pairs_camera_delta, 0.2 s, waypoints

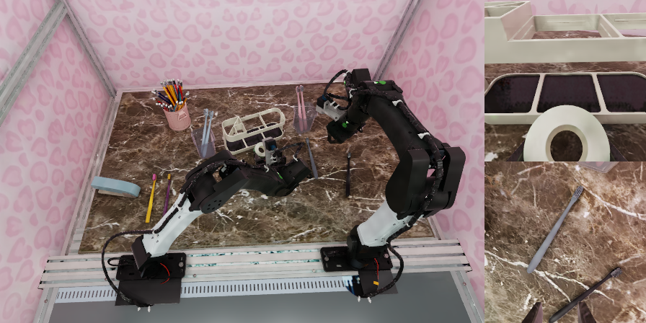R 289 -77 855, -12 34 93, 80 -52 30, 27. L 72 -34 977, -35 -65 68, 93 -31 19, 53. Camera 847, -2 -53 -85

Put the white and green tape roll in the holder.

R: position x=+0 y=+0 z=-2 rotation rx=+0.2 ry=+0.0 rz=-0.1 grip=+1 | L: position x=-7 y=-27 z=+10 rotation rx=-0.2 ry=+0.1 rz=-0.2 grip=-41
